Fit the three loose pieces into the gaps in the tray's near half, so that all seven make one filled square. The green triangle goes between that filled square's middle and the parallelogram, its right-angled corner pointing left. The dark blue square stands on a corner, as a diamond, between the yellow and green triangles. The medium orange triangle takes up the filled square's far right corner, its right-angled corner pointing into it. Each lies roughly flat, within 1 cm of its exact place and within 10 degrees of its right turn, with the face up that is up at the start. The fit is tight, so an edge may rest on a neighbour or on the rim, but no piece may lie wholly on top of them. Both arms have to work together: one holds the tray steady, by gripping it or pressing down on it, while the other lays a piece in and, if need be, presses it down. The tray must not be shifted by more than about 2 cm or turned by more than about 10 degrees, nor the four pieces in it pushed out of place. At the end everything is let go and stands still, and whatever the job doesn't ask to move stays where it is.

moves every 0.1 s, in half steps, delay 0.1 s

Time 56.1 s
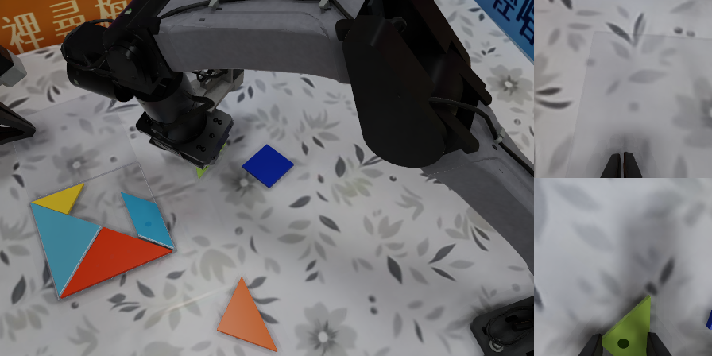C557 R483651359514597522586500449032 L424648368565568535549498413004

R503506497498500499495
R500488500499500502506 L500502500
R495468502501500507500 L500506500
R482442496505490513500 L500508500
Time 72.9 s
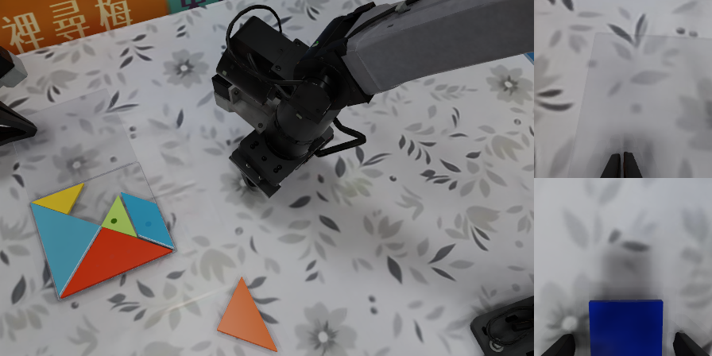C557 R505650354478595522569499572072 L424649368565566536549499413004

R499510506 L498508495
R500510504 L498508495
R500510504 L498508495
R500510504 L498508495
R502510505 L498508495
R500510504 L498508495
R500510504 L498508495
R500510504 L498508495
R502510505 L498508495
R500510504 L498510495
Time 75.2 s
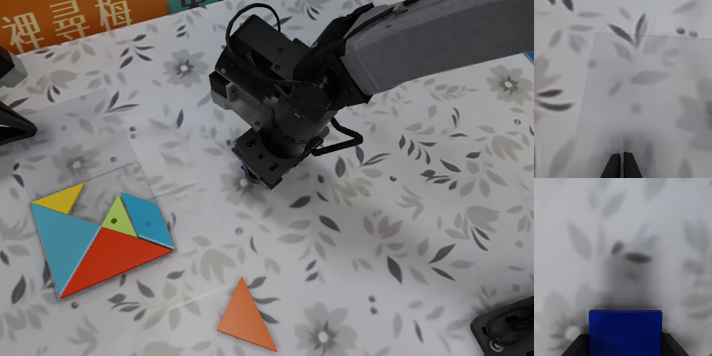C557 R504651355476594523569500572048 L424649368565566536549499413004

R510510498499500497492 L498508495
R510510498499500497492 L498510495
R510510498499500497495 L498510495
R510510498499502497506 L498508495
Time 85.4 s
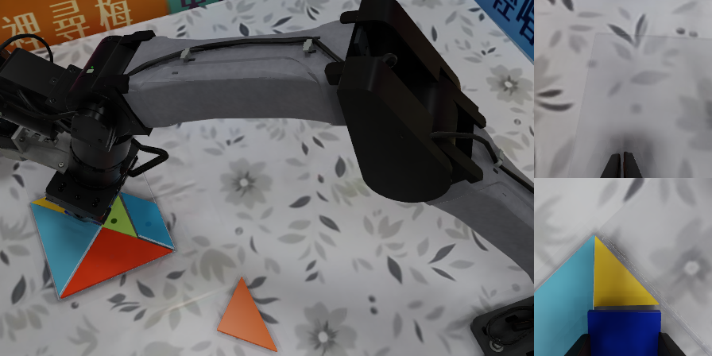C557 R449648340466593512531499595047 L424649368566566536549499413004

R500500504 L500508496
L497508497
L498508495
L498508495
L497508497
L497508497
L497508497
L499508497
L499508497
L498508495
L497508497
L499508497
L500508496
L497508497
L497508497
R500498504 L500508496
R499498506 L500508496
R500498504 L497508497
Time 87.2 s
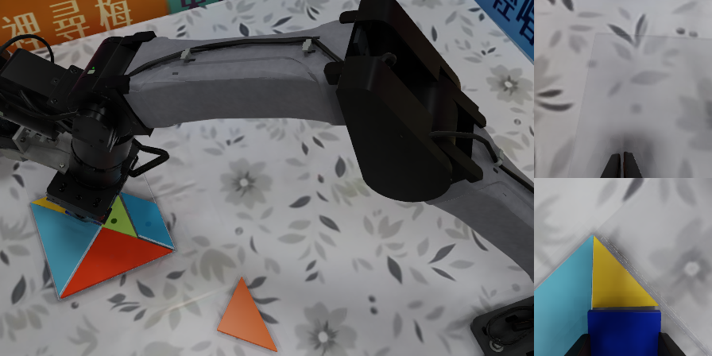C557 R449648340465593512530500595047 L424649368566566536549499413004

L497508497
L498508495
L497508497
L500508496
L500508496
L498508495
L498508495
L497508497
L499508497
L500508496
L497508497
L497508497
L500508496
L500508496
L497508497
R498498499499500497514 L497508497
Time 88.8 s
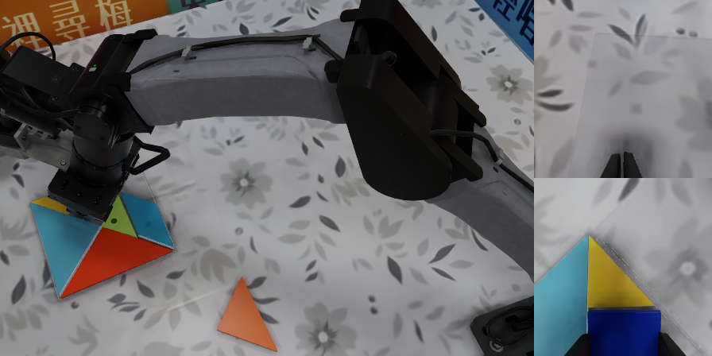C557 R449648340465593512531500595047 L424649368566566536549499413004

R498498499501500498514 L499508497
R500500500499500497509 L500508496
R508508497 L497508497
R508510497 L497508497
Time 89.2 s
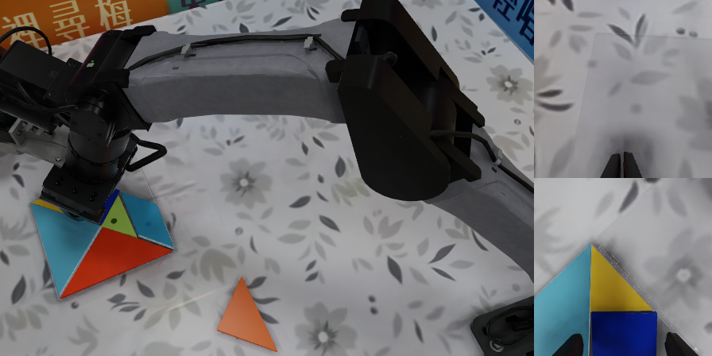C557 R448646341464592512531500595060 L424649368566566536549499413004

R508510497 L499508497
R508510497 L500508496
R508510497 L498508495
R510512498 L497508497
R511512496 L500508496
R511512496 L497508497
R511512496 L497508497
R511512496 L498508495
R511512496 L497508497
R510512498 L497508497
R508512497 L500508496
R506510496 L500508496
R505506498 L497508497
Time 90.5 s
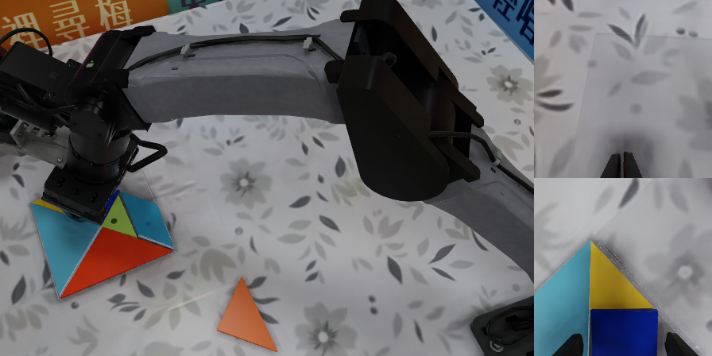C557 R449648341465593511530500595060 L424649368566566536549499413004

L498508495
L498508495
R500482500501500503500 L499508497
R497464501501500507500 L499508497
R497428497506492511500 L498508495
R500392491511484516500 L498508495
R506378481515470515500 L498508495
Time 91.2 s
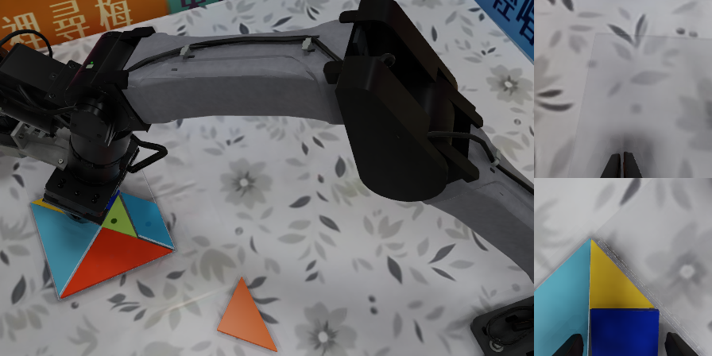C557 R449647341465593511528499596060 L424649368566566536549499413004

R514374473519460513500 L497508497
R523396467519452506500 L498508495
R529426460518448499500 L498508495
R534454452516446494500 L498508495
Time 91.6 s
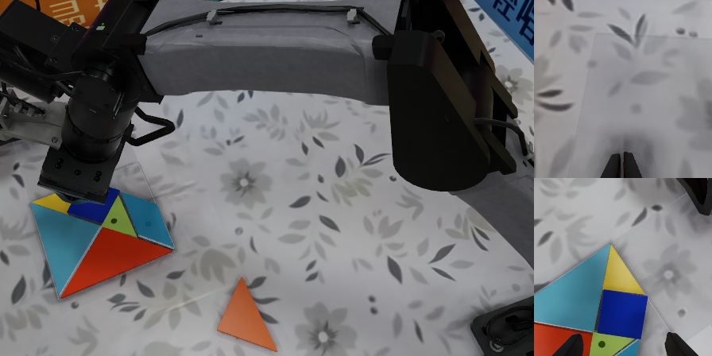C557 R450633339459590512510492599060 L424649368566566536549499413004

R538462449517446492500 L498508495
R538460449516446494516 L498508495
R536452453517446497516 L498508495
R534450454516444498509 L498508495
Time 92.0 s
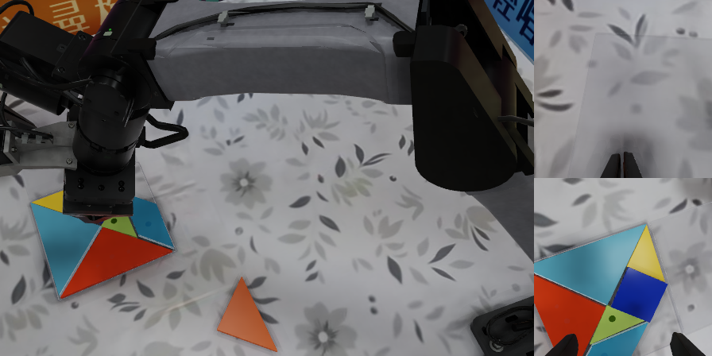C557 R455634333463593507483486598076 L424649368566566536549499413004

R535452454516444498500 L497508497
R538458453514444498500 L497508497
R541462452514444498500 L500508496
R543466453512444497500 L500508496
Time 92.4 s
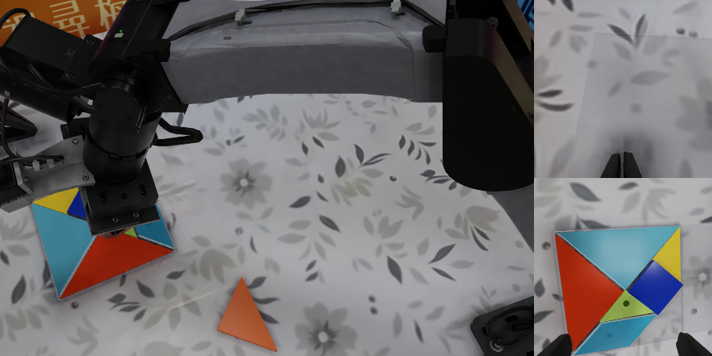C557 R459632328465594504458481589076 L424649368566566536549499413004

R542466455512444497500 L498508495
R542466455512444497500 L498508495
R543468453510442498500 L498508495
R547470453510442498500 L498508495
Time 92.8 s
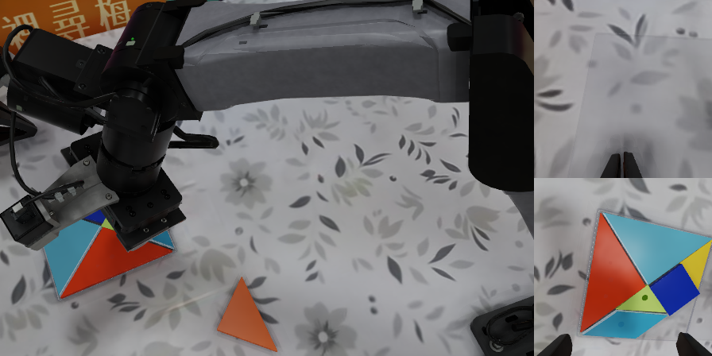C557 R464632323469595500436479574076 L424649368566566536549499413004

R547472453510442498500 L500508496
R549472454508444497500 L498508495
R549474454508442497500 L498508495
R551476455508442497500 L497508497
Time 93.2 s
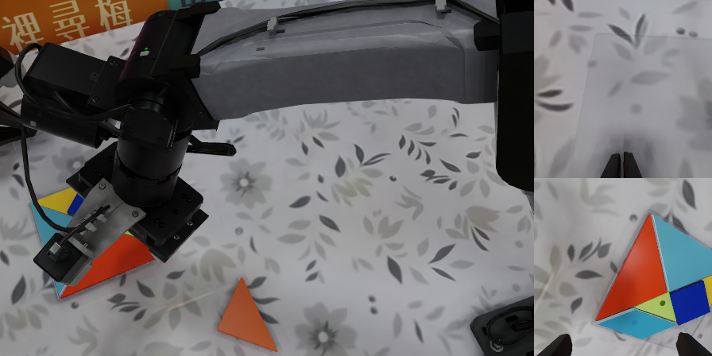C557 R469632319472596497418478553076 L424649368566566536549499413004

R553478454506442496500 L497508497
R555480454506442496500 L498508495
R555482454504442495500 L497508497
R557484455504442495500 L500508496
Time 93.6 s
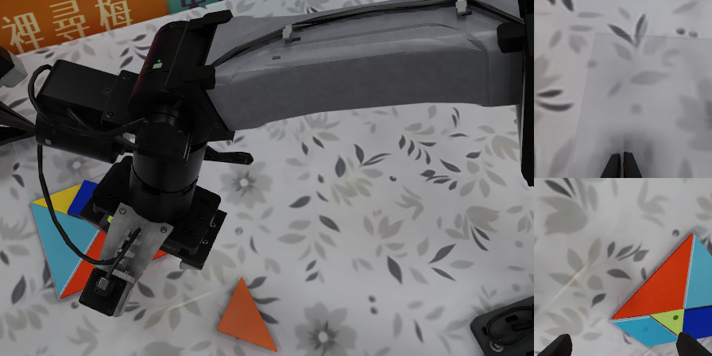C557 R474633314476597493407479529076 L424649368566566536549499413004

R559484456502442496500 L498508495
R561486457502442496500 L498508495
R562488458500442496500 L497508497
R562490458501442494500 L497508497
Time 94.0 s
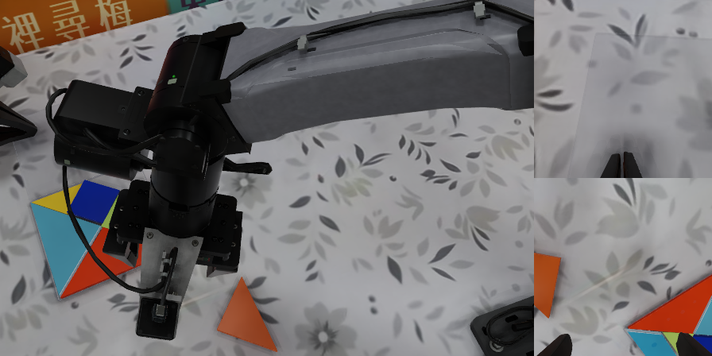C557 R480635310482598490402482503076 L424649368566566536549499413004

R565494457499442493500 L498508495
R565500457498446490500 L498508495
R563502460496450489500 L499508497
R551494468497464492500 L497508497
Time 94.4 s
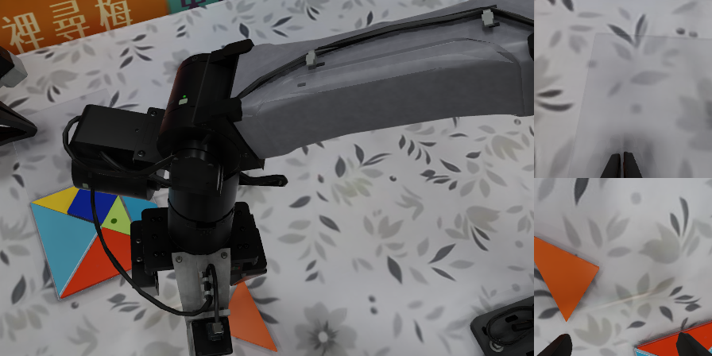C557 R486638306489598486404486478076 L424649368566566536549499413004

R546496475495472491500 L498508495
R544500476495478491500 L498508495
R545504476494482489500 L497508497
R543502477496486489500 L498508495
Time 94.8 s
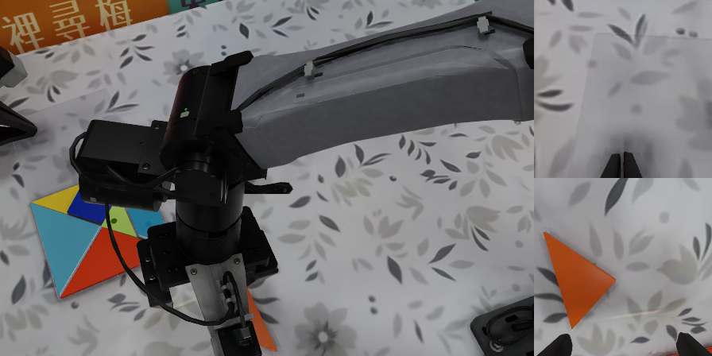C557 R489640305492599485406487467076 L424649368566566536549499413004

R538502479496490489500 L499508497
R537506481495492487500 L500508496
R539510482495494487500 L497508497
R538512484496494485500 L497508497
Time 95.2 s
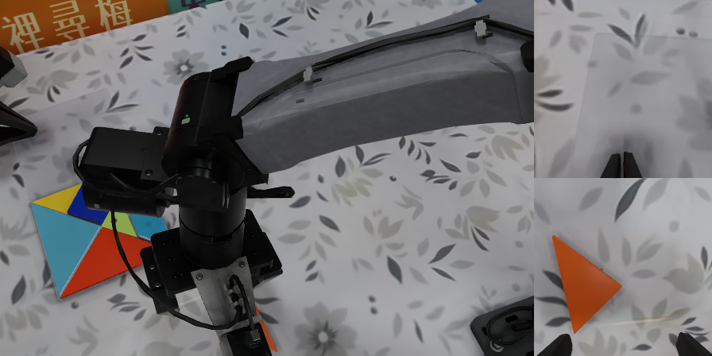C557 R489640304493599485408487464076 L424649368566566536549499413004

R538516484494496484500 L498508495
R538518484494496484500 L498508495
R538516484494498484500 L497508497
R538516484494498484500 L498508495
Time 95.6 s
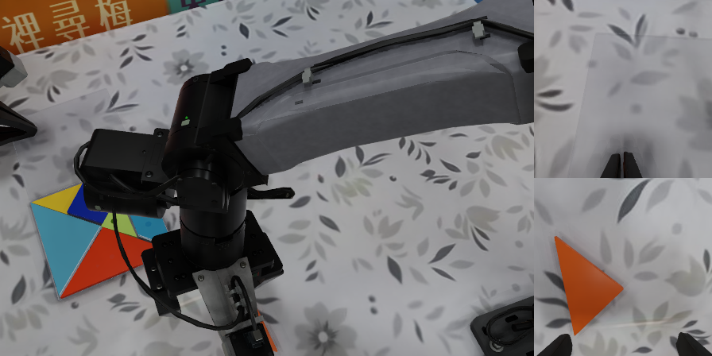C557 R490641304493599484408488463076 L424649368566566536549499413004

R535514485496498485500 L498508495
R535514485496498485500 L497508497
R535512485496498485500 L498508495
R535512485496498485500 L498508495
R535512485496498485500 L497508497
R535512485496498485500 L498508495
R535510485496498485500 L500508496
R535510485496498485500 L497508497
R532510486495498487500 L497508497
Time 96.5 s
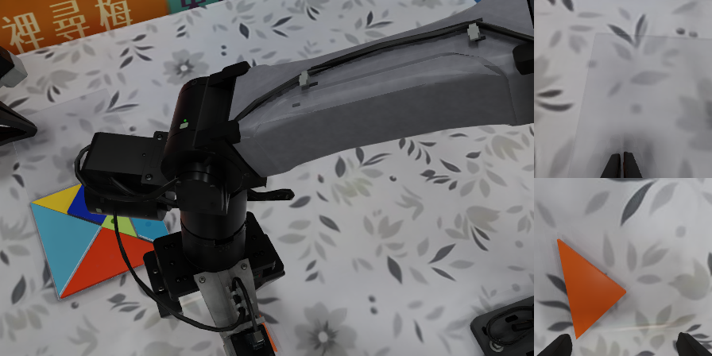C557 R490641303495599484408489463076 L424649368566566536549499413004

R530510487497498488500 L497508497
R529510489496498489500 L498508495
R527508488496498489500 L498508495
R526508490496498489500 L498508495
R525506489498500490500 L498508495
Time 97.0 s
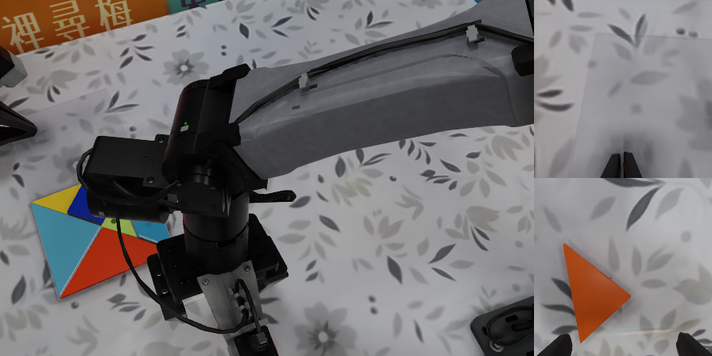C557 R491642303496599484408490463076 L424649368566566536549499413004

R524506491498500490500 L497508497
R525506489498500490500 L497508497
R524506491498498490500 L498508495
R524506491498498490500 L499508497
R524506491498500490500 L498508495
R524506491498500490500 L498508495
R524506491498500490500 L498508495
R524506491498500490500 L497508497
R524506491498500490500 L497508497
R526514490497500488500 L497508497
R528520491496500485500 L497508497
R523524493496500485500 L498508495
R519524495498500486500 L498508495
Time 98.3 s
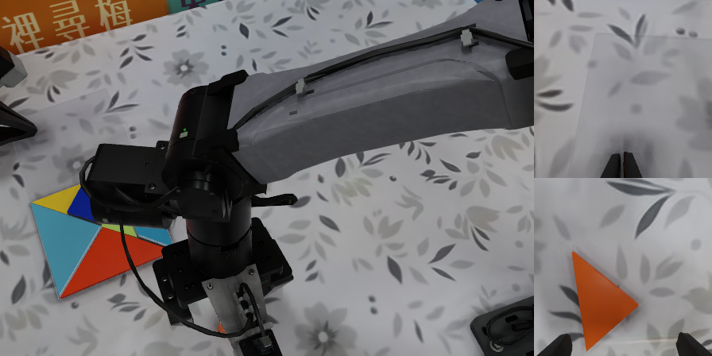C557 R493644302501599483408494462076 L424649368566566536549499413004

R517518497498500490500 L498508495
R513512495498500490500 L497508497
R512512497498500490500 L498508495
R511514496498500490500 L498508495
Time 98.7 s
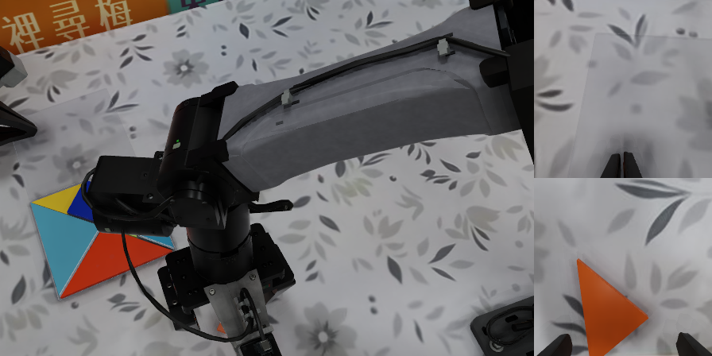C557 R495647302505598482407498462076 L424649368566566536549499413004

R508510497499500493500 L498508495
R503504497 L497508497
R503500497498500495500 L497508497
L498508495
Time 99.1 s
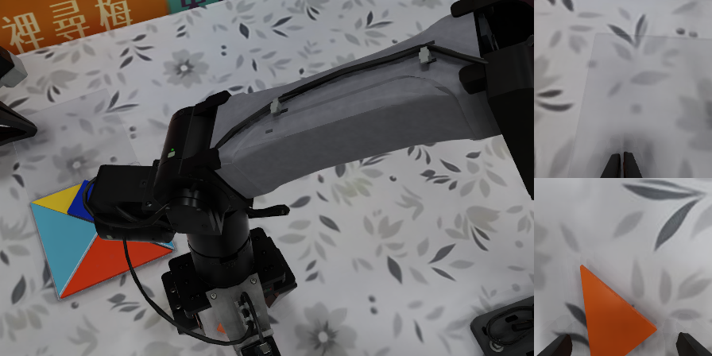C557 R496649302507598482407500462076 L424649368566566536549499413004

L498508495
R498492499 L497508497
R496490498 L498508495
R496492498 L499508497
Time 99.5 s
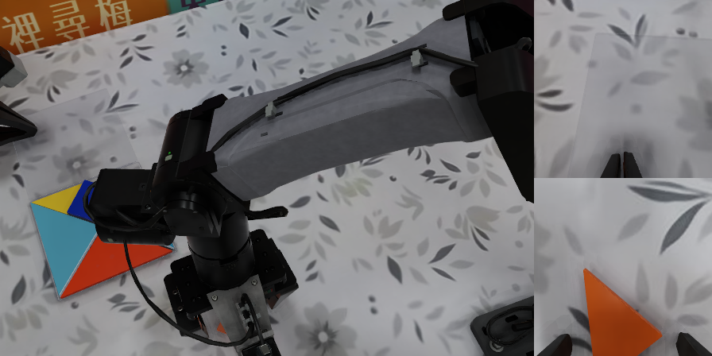C557 R496649302509598482407501462076 L424649368566566536549499413004

R498494499 L497508497
R498494499 L498508495
R498496499 L498508495
L498508495
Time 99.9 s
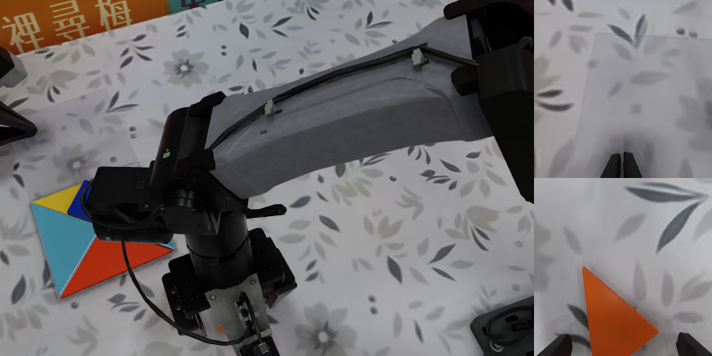C557 R496649302509598481407501462076 L424649368566566536549499413004

L497508497
L498508495
R498504499 L498508495
R498508499 L497508497
R498510499 L498508495
R498510499 L498508495
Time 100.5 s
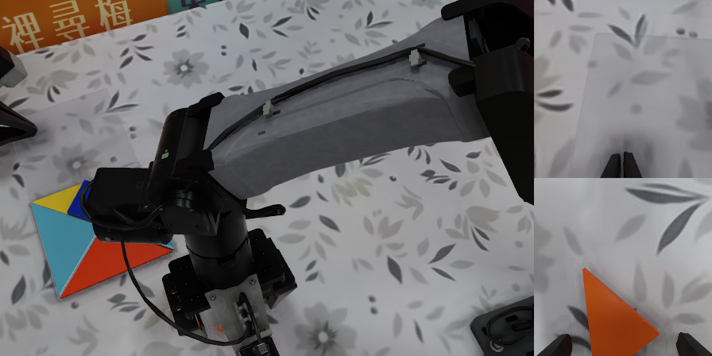C557 R496649302510598481407502462076 L424649368566566536549499413004

R496512500 L498508495
R496514500 L497508497
R496516500 L498508495
R494514499 L498508495
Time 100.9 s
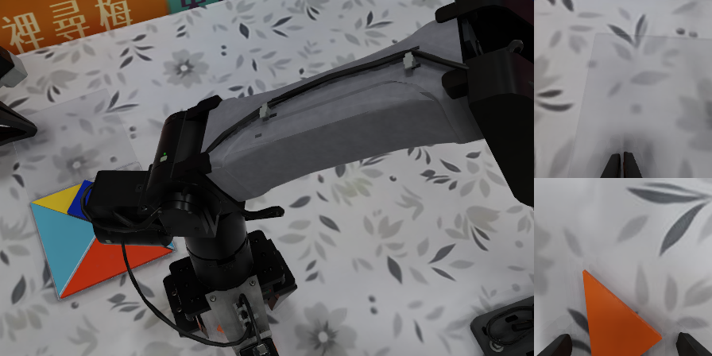C557 R496650302511598481407503462076 L424649368566566536549499413004

R494512499 L497508497
R493512501 L498508495
R493510501 L498508495
R493510501 L497508497
R494510499 L498508495
R493510501 L498508495
R493510501 L498508495
R493510501 L498508495
R493510501 L498508495
R493510501 L498508495
R494510499 L497508497
R494510499 L498508495
R494510499502500505495 L498508495
R494510499502500505495 L497508497
R496510500502500505492 L498508495
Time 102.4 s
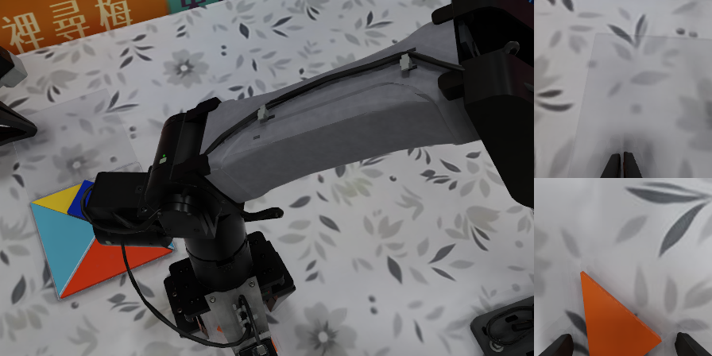C557 R496650301510598480407502462072 L424649368566566536549499413004

R499510502503500503492 L498508495
R501508503503500503492 L498508495
R505508504504500502492 L497508497
R507508505504500500492 L498508495
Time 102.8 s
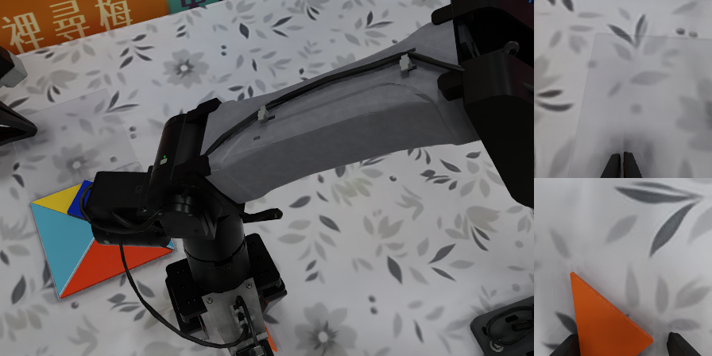C557 R495651301508598479407500462060 L424649368566566536549499413004

R507508505505500498492 L497508497
R507508505505500498492 L497508497
R507508505504500500492 L498508495
R507508505505500498492 L498508495
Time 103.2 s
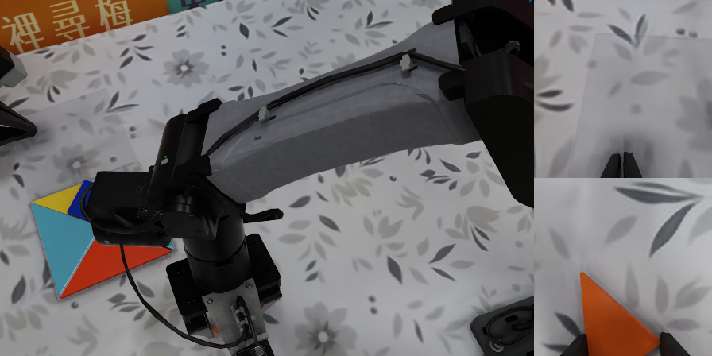C557 R495651301508598479407500462050 L424649368566566536549499413004

R507508505505500498492 L497508497
R507508505504500500495 L497508497
R507508505504500500495 L498508495
R499488506505500504506 L498508495
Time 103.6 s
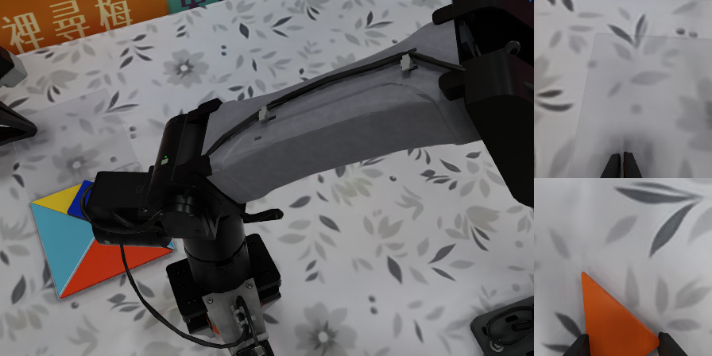C557 R495651301508598479407500462049 L424649368566566536549499413004

R494470508506500511500 L498508495
R480438515508510521500 L498508495
R467406520509520530500 L498508495
R454396530510536531500 L497508497
R451402537509546528500 L497508497
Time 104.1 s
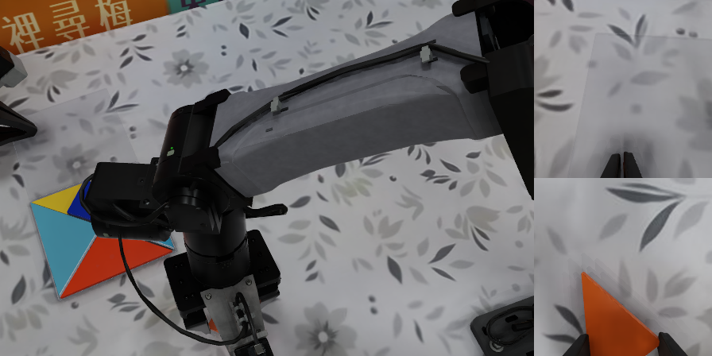C557 R493645301501598480406494467049 L424649368566566536549499413004

R446422542508554521500 L500508496
R450436550508560517500 L498508495
R450442554507562514500 L498508495
R452448555508564512500 L497508497
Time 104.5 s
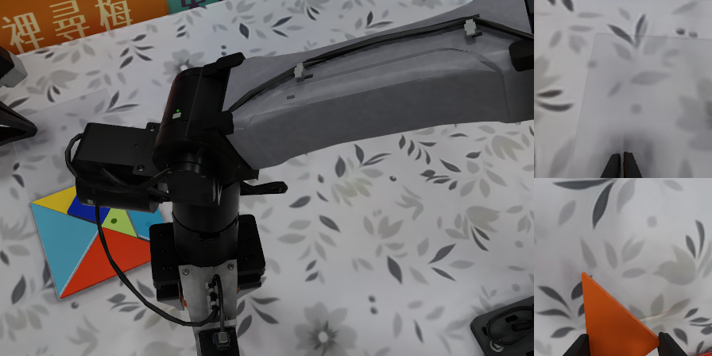C557 R487638305491598482401489490049 L424649368566566536549499413004

R454456554506564511500 L498508495
R457464553505564509500 L498508495
R458474556504564506500 L498508495
R455478557502564505500 L497508497
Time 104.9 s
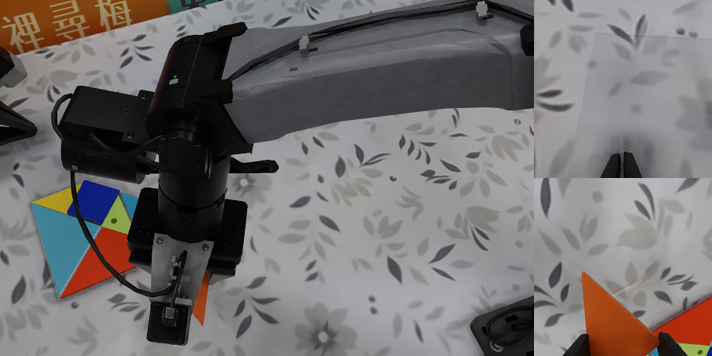C557 R481634309484598486402487516049 L424649368566566536549499413004

R459482558502564505500 L497508497
R462484557500564504500 L497508497
R462482557500564504500 L497508497
R459482558501564507500 L497508497
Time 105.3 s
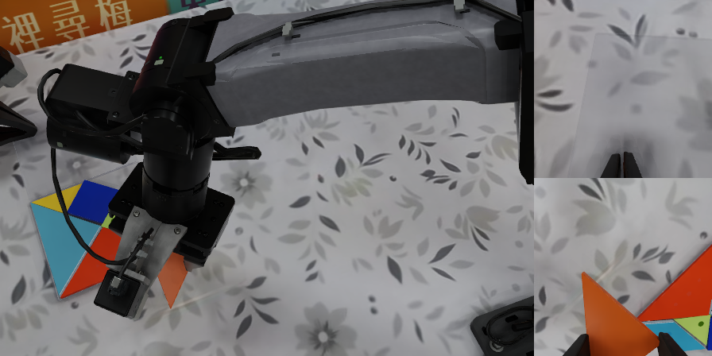C557 R476634315481598489410488542049 L424649368566566536549499413004

R463482560501564507500 L498508495
R465482559499564506500 L498508495
R462482562499566506500 L497508497
R462482562501566507500 L497508497
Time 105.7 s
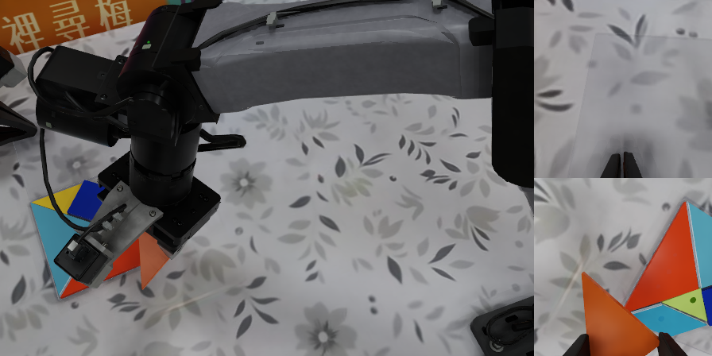C557 R472634320479597491425490565049 L424649368566566536549499413004

R466484562499564506500 L498508495
R468486562499564506500 L497508497
R469486565499564508500 L497508497
R469486565499566508500 L498508495
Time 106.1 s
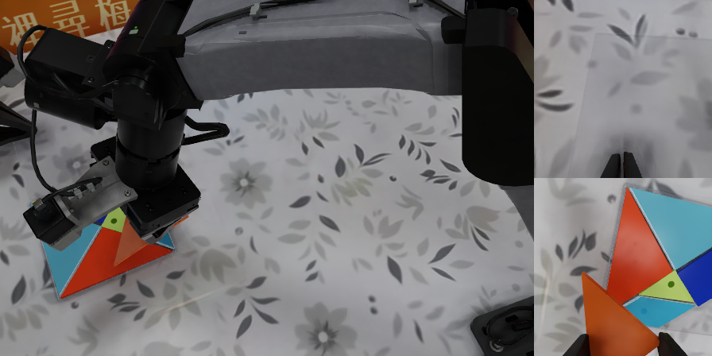C557 R468634326477597495445492583049 L424649368566566536549499413004

R472486564499564508500 L498508495
R470486563499564508500 L497508497
R472486564499564508500 L497508497
R473488567499564508500 L498508495
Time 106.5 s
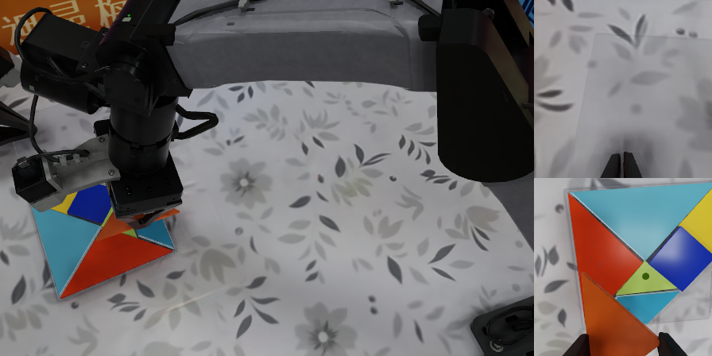C557 R465635331475597497470495595049 L424649368566566536549499413004

R475490567499566508500 L497508497
R476490568499566508500 L497508497
R476492568499564508500 L498508495
R479492567499564508500 L498508495
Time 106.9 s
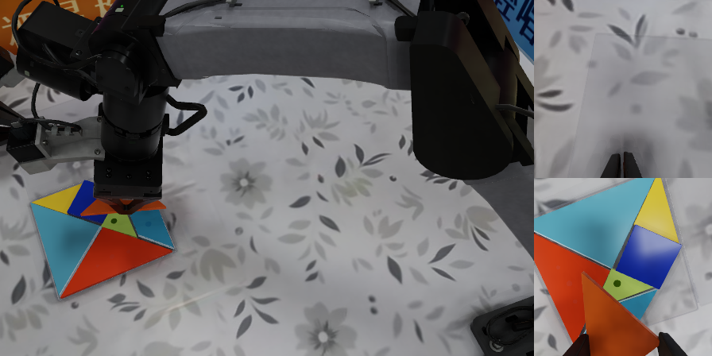C557 R462637337474596500497499600049 L424649368566566536549499413004

R482494566499562508500 L498508495
R483496563499558508500 L498508495
R487492553503544508500 L498508495
R487494549504538506500 L497508497
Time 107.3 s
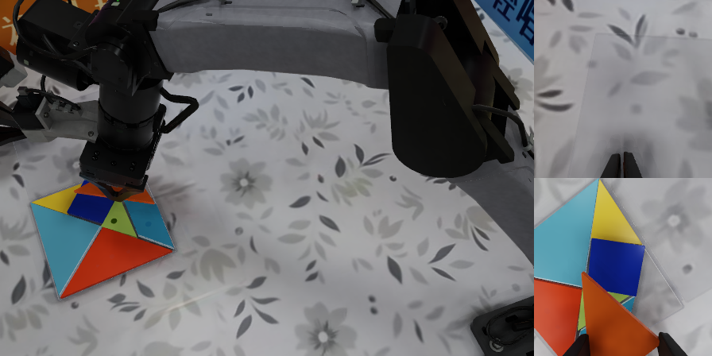C557 R461639342474596502521503598049 L424649368566566536549499413004

R486494546506532507500 L497508497
R487492544506528507500 L498508495
R490496542507524505500 L498508495
R490496542509520504500 L497508497
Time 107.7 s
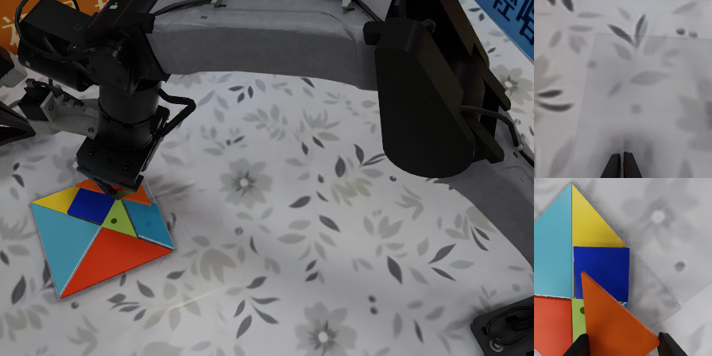C557 R460641343475597503530505595049 L424649368566566536549499413004

R489498539509518504500 L497508497
R490494537509514504500 L497508497
R490492537509512504500 L497508497
R489490535509512504500 L497508497
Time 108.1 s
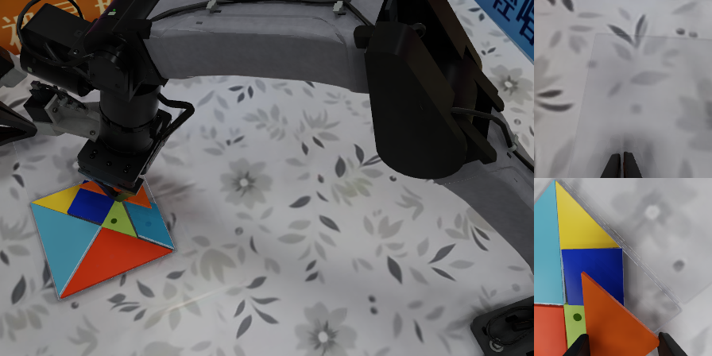C557 R460643344476597503533505594049 L424649368566566536549499413004

R491488535511510505500 L497508497
R494486534509510504500 L498508495
R494486533509510504500 L498508495
R494486533509510504500 L498508495
R494484533509510504500 L498508495
R494484533509510504500 L497508497
R494484533509510504500 L497508497
R494486533509508504500 L498508495
R494486533509508504500 L498508495
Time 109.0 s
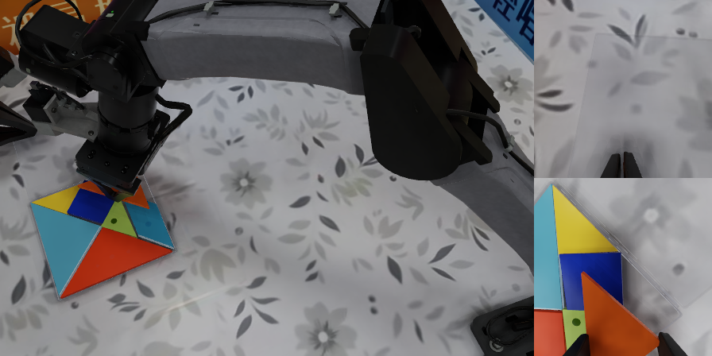C557 R460643344476597504534505594049 L424649368566566536549499413004

R496488529509508504500 L498508495
R496490524507508503500 L498508495
R497490523507506503500 L498508495
R495488522507506503500 L497508497
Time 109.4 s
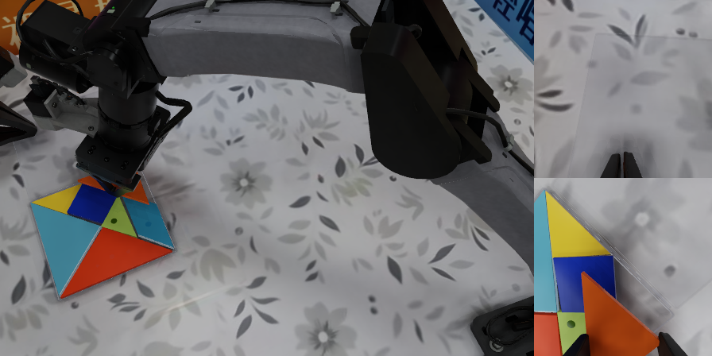C557 R460643345476597504535504594049 L424649368566566536549499413004

R495490522507506503500 L498508495
R495490522507506503500 L498508495
R495490522507506503500 L498508495
R495490522507506503500 L498508495
R496490520507506503500 L498508495
R496490518505504504500 L498508495
R496492514505504504500 L497508497
